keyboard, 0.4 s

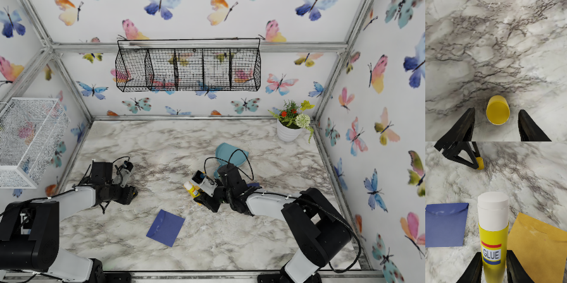R -52 796 400, -76 59 27, 38 7 92, 24. L -326 848 446, 20 85 48, 93 -1 -36, 46. Camera 876, 0 77 64, 100 0 0

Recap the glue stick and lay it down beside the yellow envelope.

R> x24 L> f3 w2
